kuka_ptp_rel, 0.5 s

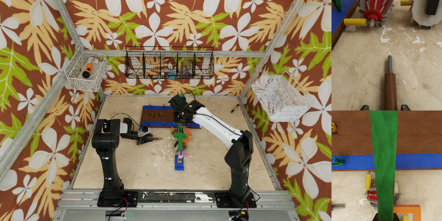R joints 41 114 112 -64 19 40, 388 -32 181, 48 0 -88, -3 -100 -1, 10. L joints 1 122 62 -24 67 85, 352 157 12, 6 -92 -39, -100 -6 -1, 32. Camera -109 64 874, 63 0 -78, 0 -100 1

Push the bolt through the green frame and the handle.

R: PTP_REL {A1 0.00, A2 0.26, A3 0.00, A4 -0.16, A5 0.00, A6 0.00}
R: GRIP(0.0)
L: PTP_REL {A1 0.35, A2 -0.59, A3 0.11, A4 0.21, A5 1.22, A6 -0.71}
L: GRIP(32.6)
